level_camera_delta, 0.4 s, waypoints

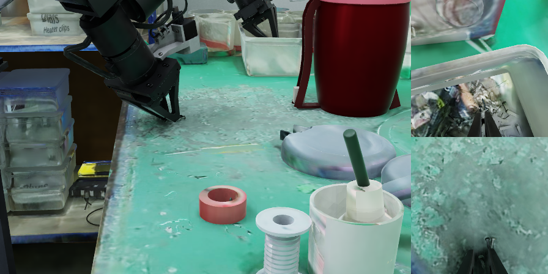R -58 241 754, 39 81 43, 74 0 -67, 17. L 138 198 1084, 50 84 -18, -32 -1 -95, 6. Camera 256, 0 35 94, 100 1 0

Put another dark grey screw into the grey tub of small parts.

R501503498500500500501 L502499499500500499498
